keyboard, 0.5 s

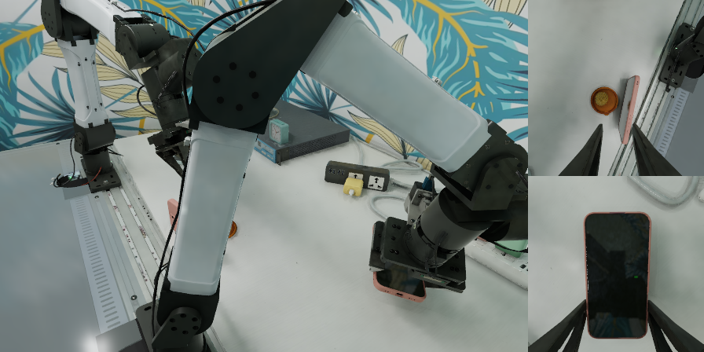R 209 370 374, -3 91 42, 95 15 -25, 74. L -124 292 543, 33 89 -30, -55 -8 -83, 38. Camera 432, 0 48 88, 100 0 0

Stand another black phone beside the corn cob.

R> a31 r16 w29 i8 e3 j7 x41 L> d45 r21 w4 k10 q17 l1
